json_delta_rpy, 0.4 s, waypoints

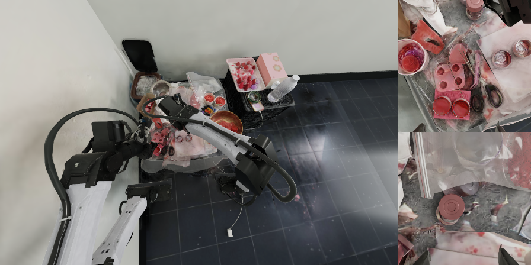R 364 38 94, 47 4 -88, 13 -99 2, 60. L 236 182 160, 40 -25 -88, -51 -86 1, 60. Camera 112 2 654, 28 -8 -96, -11 -99 5

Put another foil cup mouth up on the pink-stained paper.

{"right": {"position": {"x": 15.5, "y": 12.6, "z": -18.2}, "rotation": {"roll": 0.7, "pitch": -1.1, "yaw": -2.6}, "grip": 0.66}, "left": {"position": {"x": -0.2, "y": 19.4, "z": 24.5}, "rotation": {"roll": 0.2, "pitch": -1.4, "yaw": 7.1}}}
